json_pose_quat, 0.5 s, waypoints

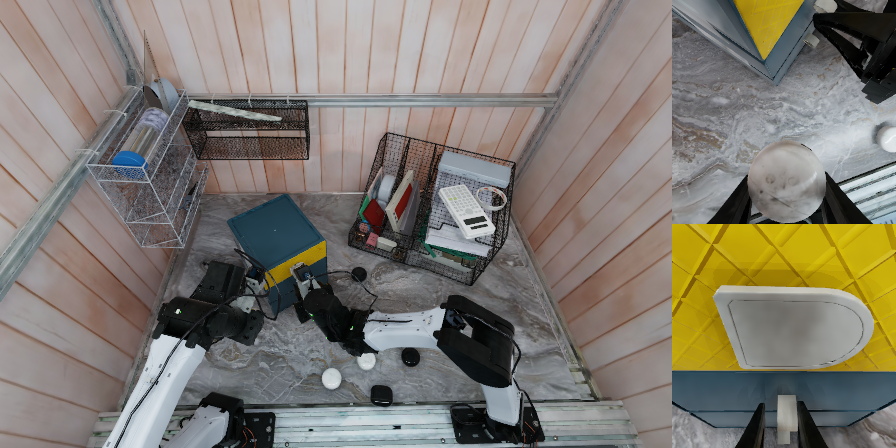R 307 152 119, 79 50 -36, 54 -84 1, 23. L 184 253 181, 36 -13 -92, -38 -92 -2, 48. Camera -111 66 888, 63 -1 -78, -2 -100 0
{"right": {"position": [0.307, 0.152, 0.119], "rotation": [0.155, -0.790, -0.235, -0.545], "gripper": 0.023}, "left": {"position": [0.184, 0.253, 0.181], "rotation": [0.028, 0.962, -0.192, 0.192], "gripper": 0.048}}

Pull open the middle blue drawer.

{"right": {"position": [0.293, 0.133, 0.116], "rotation": [0.152, -0.793, -0.225, -0.545], "gripper": 0.006}, "left": {"position": [0.185, 0.249, 0.183], "rotation": [0.042, 0.959, -0.198, 0.199], "gripper": 0.043}}
